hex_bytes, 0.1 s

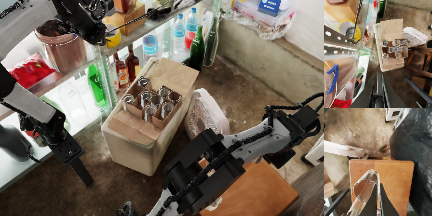R 322 735 328, 22 96 20, 61 2 -79, 5. L -201 598 667, 24 91 33, 81 0 -59, 18. Camera 960, 0 83 56, 100 0 0

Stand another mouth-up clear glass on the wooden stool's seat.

7E68098507F77F780FFFF800800800800800800CDE
